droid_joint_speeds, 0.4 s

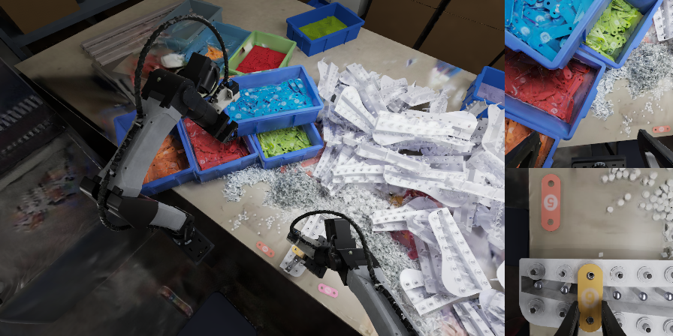R joints 43 94 57 -38 -19 -49, 201 -46 46, -5 40 -92, 100 9 -1, 23. L joints 12 78 99 -85 7 11, 276 347 294, 45 -2 -89, -2 -100 1, 93. Camera -8 -3 823, 39 32 -87, 64 -77 0

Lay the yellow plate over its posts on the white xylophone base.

[0.01, 0.00, 0.00, 0.00, 0.00, 0.01, 0.80, 0.00, 0.00, 0.00, 0.00, 0.00, 0.00, 0.00]
